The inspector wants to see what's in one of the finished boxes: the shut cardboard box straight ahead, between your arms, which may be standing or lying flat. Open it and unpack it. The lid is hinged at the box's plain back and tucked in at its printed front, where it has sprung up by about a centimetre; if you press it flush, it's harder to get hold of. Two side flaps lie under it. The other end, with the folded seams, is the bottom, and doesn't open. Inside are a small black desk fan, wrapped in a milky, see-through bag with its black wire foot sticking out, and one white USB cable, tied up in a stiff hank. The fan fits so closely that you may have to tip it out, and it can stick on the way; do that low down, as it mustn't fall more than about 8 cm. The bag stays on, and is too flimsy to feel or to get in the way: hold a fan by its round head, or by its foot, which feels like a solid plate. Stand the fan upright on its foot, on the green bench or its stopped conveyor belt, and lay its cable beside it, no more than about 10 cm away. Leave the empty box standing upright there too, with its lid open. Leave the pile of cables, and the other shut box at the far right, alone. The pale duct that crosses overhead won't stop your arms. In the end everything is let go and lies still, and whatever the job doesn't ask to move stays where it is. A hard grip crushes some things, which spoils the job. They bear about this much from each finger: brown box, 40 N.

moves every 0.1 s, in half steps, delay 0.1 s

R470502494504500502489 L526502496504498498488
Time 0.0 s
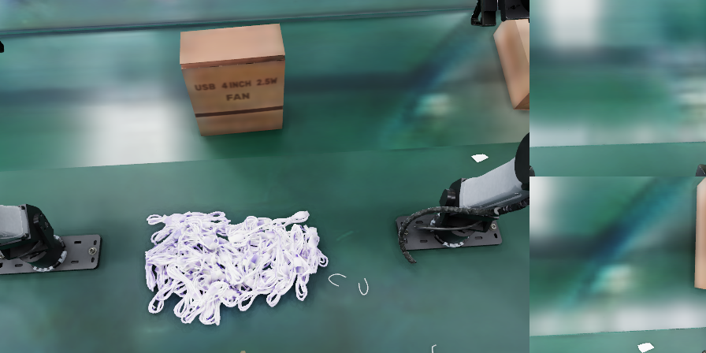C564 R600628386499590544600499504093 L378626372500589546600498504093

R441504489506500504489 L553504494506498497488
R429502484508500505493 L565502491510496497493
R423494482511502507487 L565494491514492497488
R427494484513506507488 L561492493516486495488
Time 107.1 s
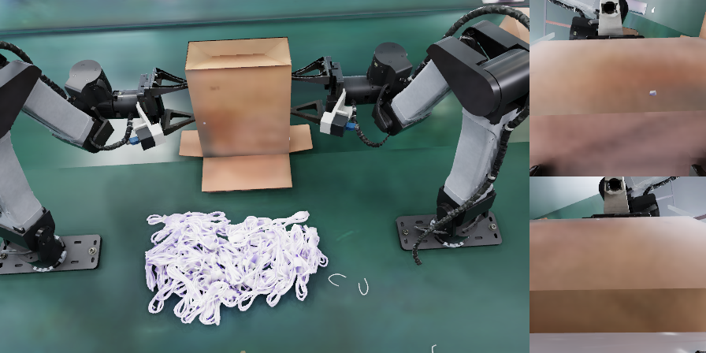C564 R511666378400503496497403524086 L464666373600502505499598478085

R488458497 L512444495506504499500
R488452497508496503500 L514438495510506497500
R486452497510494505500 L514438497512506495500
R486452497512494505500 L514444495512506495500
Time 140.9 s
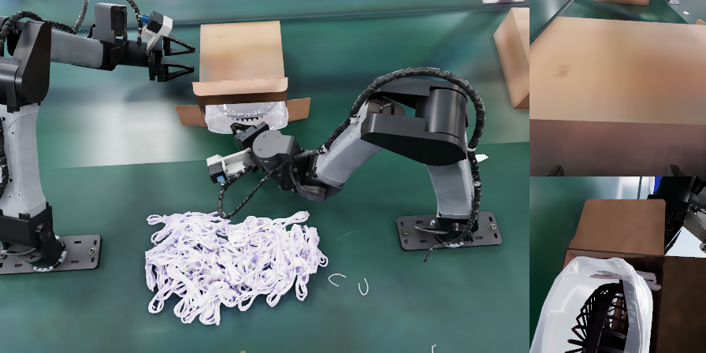C564 R482684371441527576482404521000 L458681419598520505505497400060

R521514510492518495500 L482552569492500505473
R519512510492516495500 L485560557489502507486
R521514510492518495500 L485554559489502507474
R523512510492518495500 L487548563492502505475
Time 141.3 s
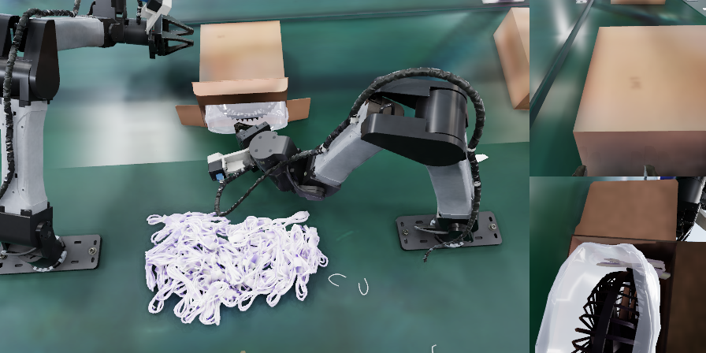C564 R484685372447530579482405524000 L456680432597521506506502400027

R521510510492516497500 L487546555492502505488
R525512510492518495500 L509556537488502505493
R527512512490522495500 L534562521484502505493
R529510514490524495500 L559564509486502503500
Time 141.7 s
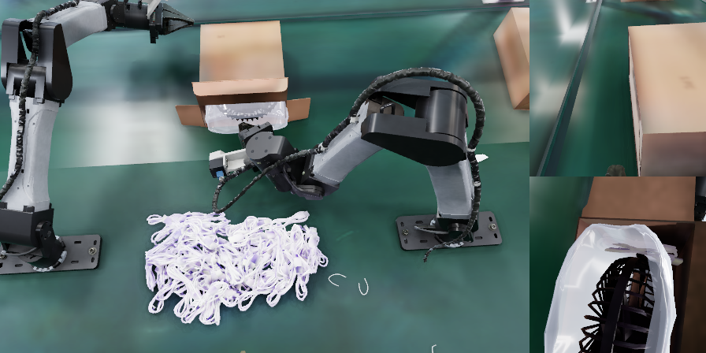C564 R486687373453533582483406528000 L456679442597523507506506400000

R531510515490526495500 L576562502486500503500
R526512522492520497500 L569554488486500503500
R520510530496514498500 L549548484490500501500
R515510533496508498500 L521546490492498501500
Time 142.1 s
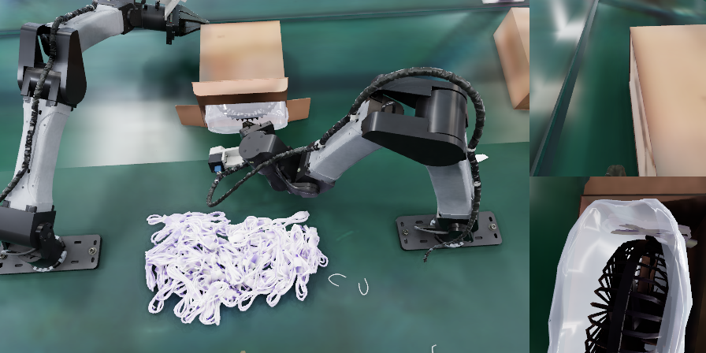C564 R488688375460536584484407532000 L466682442597524505504503400000

R513512537498506498500 L502540498492496501500
R509512535 L498524502
R502510530 L500520502
R498504528 L498522500
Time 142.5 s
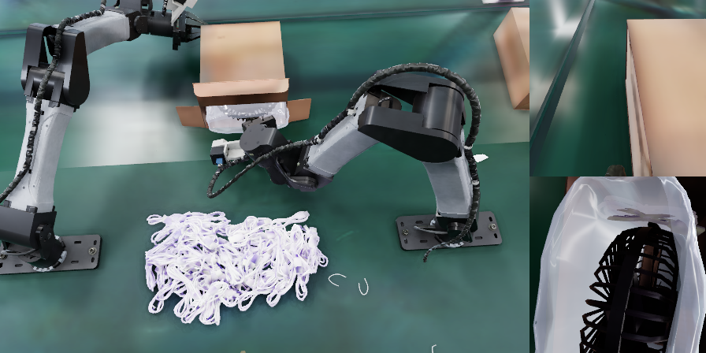C564 R490690380463536586485407533000 L468685441597524505505501400000

R497500532 L498520500
R500500530 L498520500
R500500528 L498520500
R500502524 L498520500
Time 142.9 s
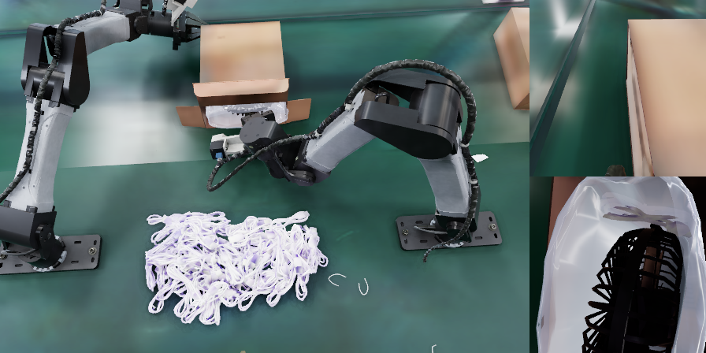C564 R489690383463536586485407533000 L468685441597524505505501400000

R500502524 L498520500
R500502526 L498520500
R500502524 L500518500
R501500518 L498510500
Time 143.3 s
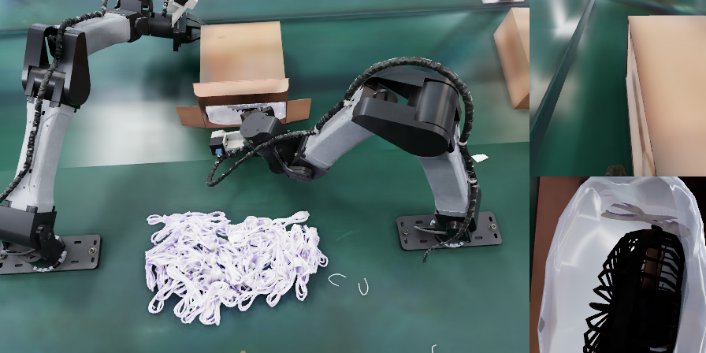C564 R489690386463537585484407533000 L468687441597524505505500400000

R503500512
R503500510 L500494502
R503500510 L500494502
R503500510 L500494500
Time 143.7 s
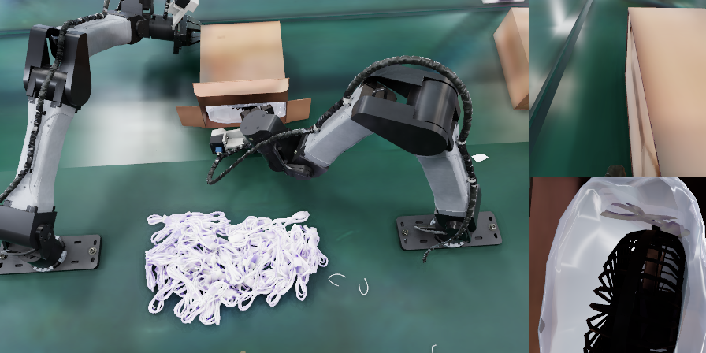C564 R489690386463537585484407533000 L468688441597524505505499400000

R503500508 L500494502
R503500506 L500494500
R503500506 L502494500
R502500504 L502494498
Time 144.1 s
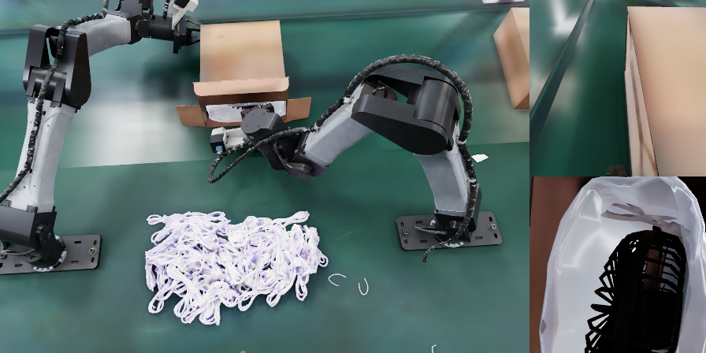C564 R489690387462537585484407534000 L468688441597525506506499400000

R502500504 L502494498
L502494498
L502494498
L502494498
L502494498
L502494498
R510490481498504504500 L486492505
R519482459495506508500 L469492511
R515476443490512519514 L441490505
R512470431488516529508 L416496495
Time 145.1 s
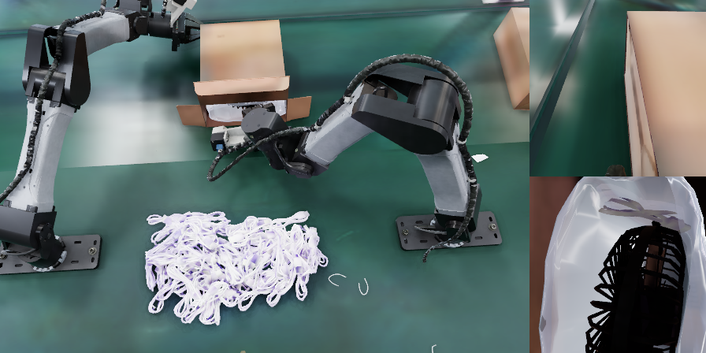C564 R490690387464537586487407535001 L466686442597525506506500400000

R501472440490512527506 L429508488
R496480450488514529506 L453504456
R495484457485518531509 L484488426502508498500
R491482461486516529505 L498474422506510497500
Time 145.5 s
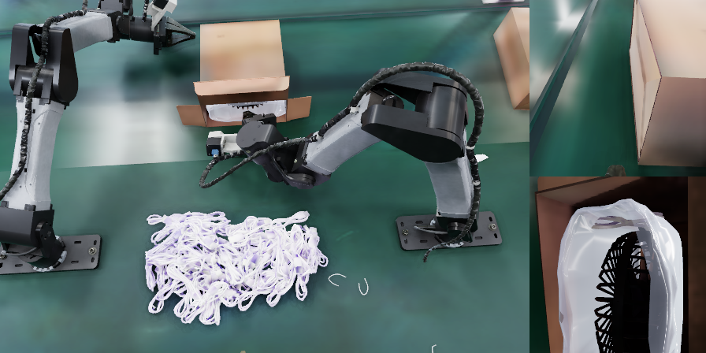C564 R489687380465536586502408539014 L454691440596526507509494401000

R479476458485516535509 L508456428517510493500
R478476454485516537509 L512454427521508492500
R482480456485516533505 L512462429519508494500
R482484456485518533510 L514464427517506493500
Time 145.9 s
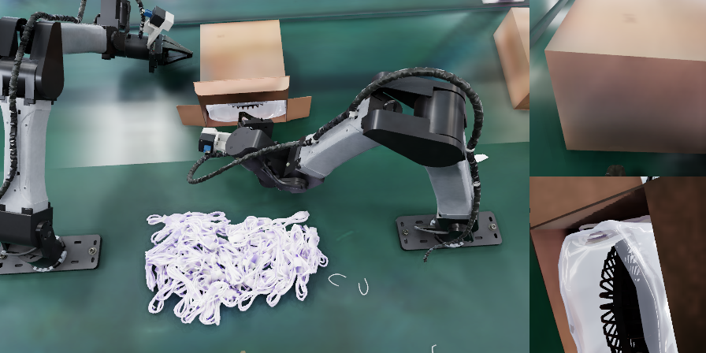C564 R485685376466536587520413544024 L454692426596526504506492400000

R483488458485518533510 L512466427517506493500
R485490461485516531506 L510468431513504493500
R483502462483518533510 L522470448513504493500
R479510464481520535510 L535472463512504495500
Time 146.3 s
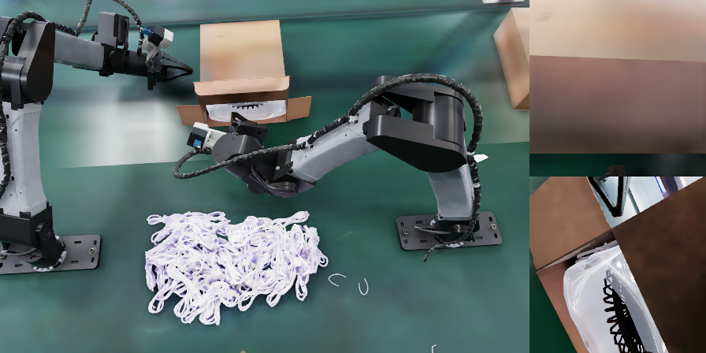C564 R480681372466535587541422547039 L456691413597525502504494400000

R472520470481524539515 L540474477512504495500
R472524472479524540511 L537476489510502497500
R474528476478524542516 L522476500510498497500
R476526478478524542511 L508480503508496499500
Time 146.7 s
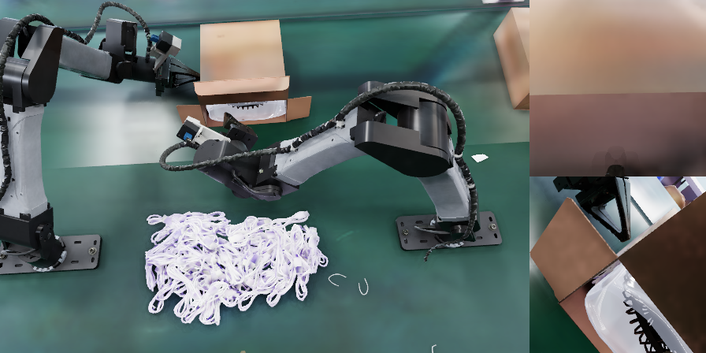C564 R475682370468536588560436548056 L461690409597523499500497400000

R472526478478524542515 L502482502506496500500
R470524475478524544510 L502482504506496500500
R484520477486518529505 L500482502
R488520475486516527511 L500482502
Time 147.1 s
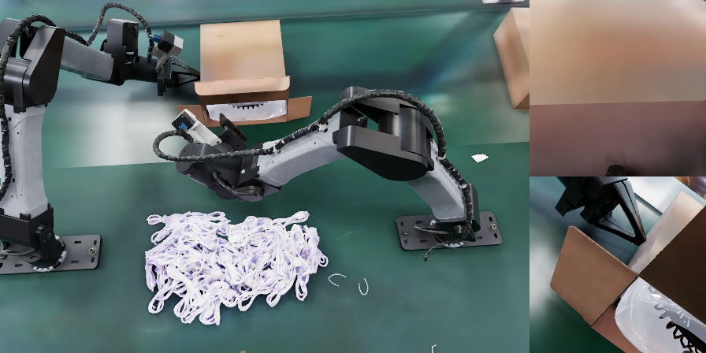C564 R468685370470537588578457545073 L462690409597523500501497400000

R490520477488516523511 L500484502
R486520477488514523506 L502490502
R492518477491510515500
R496516476493508511510
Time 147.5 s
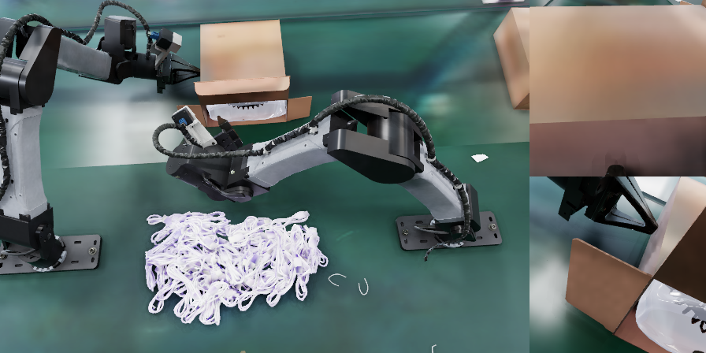C564 R465686370471539588588473540084 L462688410597522502502500400000

R494516475493508511510 L498504498
R490516475493510513506
R490516475493510513500
R494516475493508511500
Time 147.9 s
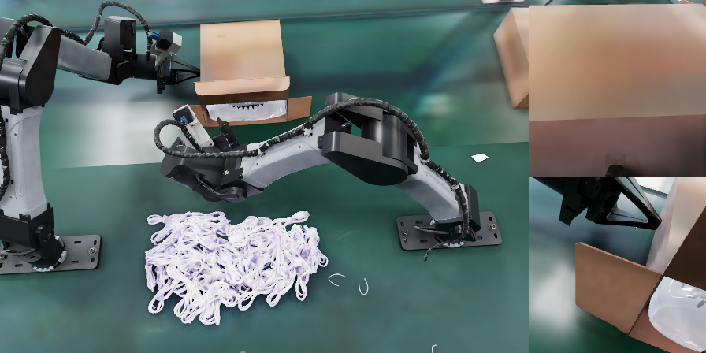C564 R463687370472539588591482537093 L462688410597523502503500400000

R500514476496506506500
R506512476
R506512476
R506510476500500494500
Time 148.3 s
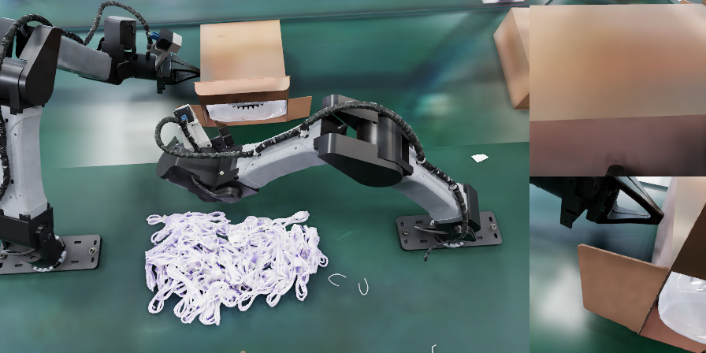C564 R461688370472540588593489534093 L462688410597523502503500400000

R506510476501498492500
R506508480500498494500
R505506490
R506506499
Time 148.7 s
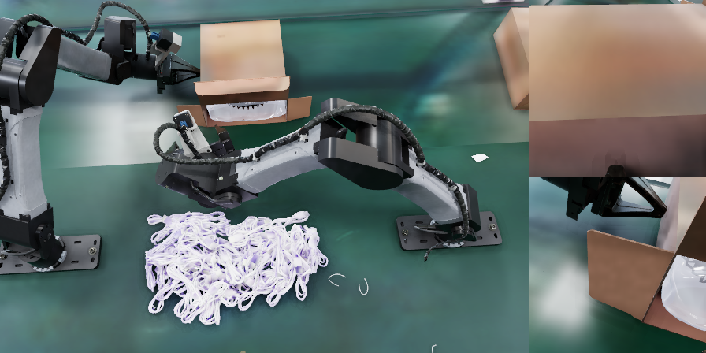C564 R461688367472540587593488535093 L462688410597523502503500400000

R506504502
R506504502
R504504502
R504504502
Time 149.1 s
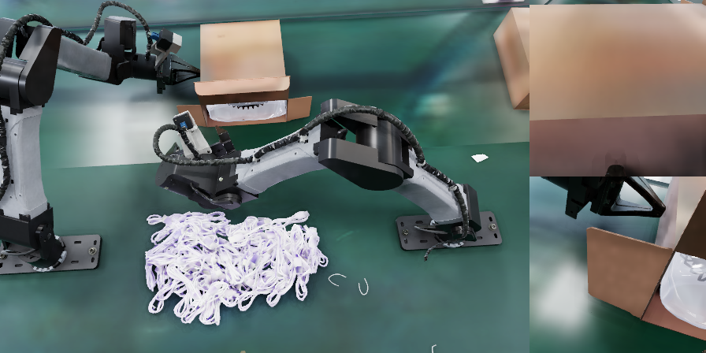C564 R462689367473540587593487535093 L462688410597523502503500400000

R504504502
R504504500
hold
hold
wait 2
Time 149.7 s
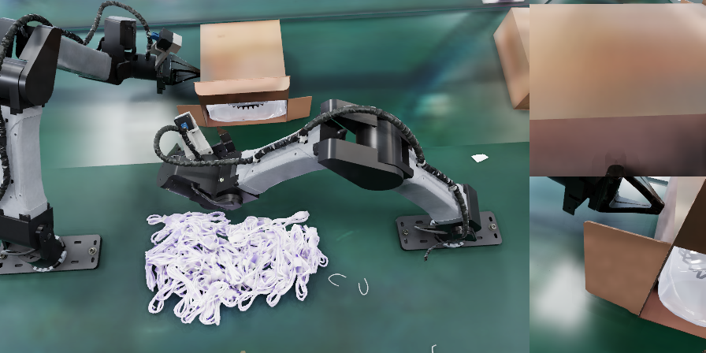C564 R462689367473540587593486535093 L462688410597523502503500400000

hold
R493506513504504502500
R490514529508510503500
R485520539514514505500
R480518547515516507500
R482504553515514507500
R482496553513512507500
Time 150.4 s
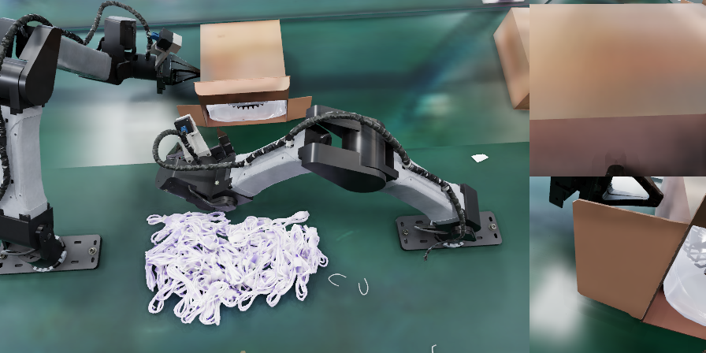C564 R461695371478536591595486529093 L462688410597523502503500400000

R488500553510508503500
R490502553506504500500
R492504553
R492504553
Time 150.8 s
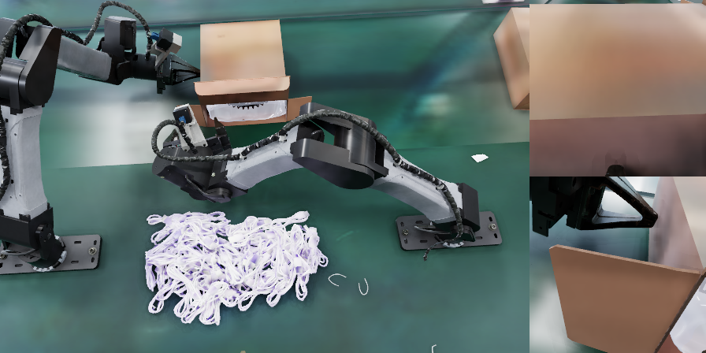C564 R459694378481530593596488524093 L462688410597523502503500400000

R488506547
R481498541
R477498536498494500500
R477500534498494500500
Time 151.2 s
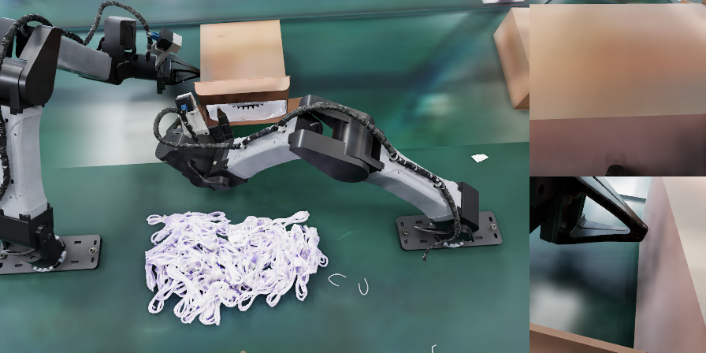C564 R461695386484530594597486521093 L462688410597523502503500400000

R477500536498494500500
R479500536498494502500
R472500526498492502500
R465500515498492502500
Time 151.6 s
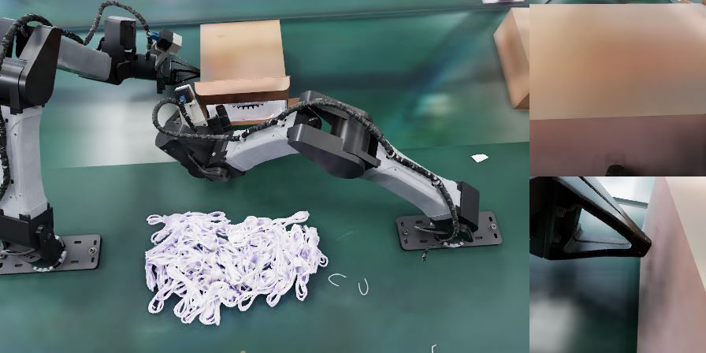C564 R460695391484530594597485521093 L462688410597523502503500400000

R459500505498492502500
R458500499498494500500
R468502497496494500500
R478502498496494498500
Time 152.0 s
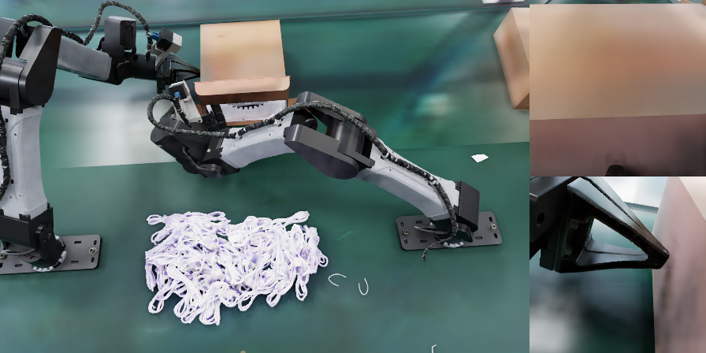C564 R456695393484529594597486521093 L462688410597523502502500400000

R485502489496494500500
R486502479498494500500
R487504469498494500500
R489504461496494500500
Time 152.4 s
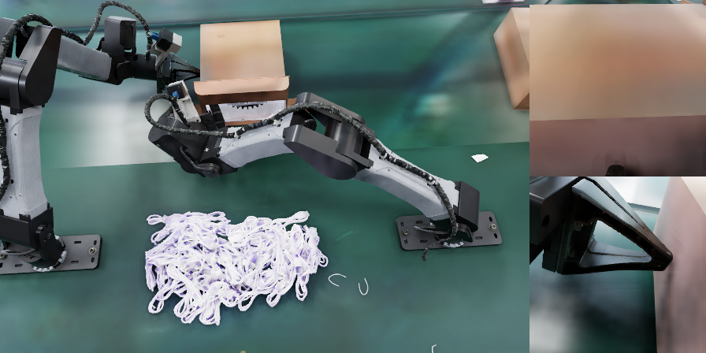C564 R456695393484529594597486521093 L462688410597523502502500400000

R490504453496494500500
R490506451496494500500
R492506449496492498500
R494504449497492494500
